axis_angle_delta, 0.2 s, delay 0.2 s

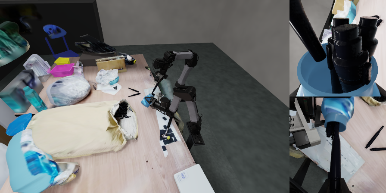R 250 -151 232, 30 7 -95, 80 -57 21, 15. L 352 -65 109, 73 -68 -4, -32 -28 -91, 83. Camera 461 783 954, -7 -73 -68, -100 9 0

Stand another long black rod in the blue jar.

right position: 1.3 1.3 -3.8; rotation: 0.70 -0.72 0.00 10.1; gripper: 0.0
left position: 0.0 0.0 0.0; rotation: -0.18 0.13 -0.98 0.4; gripper: 4.2
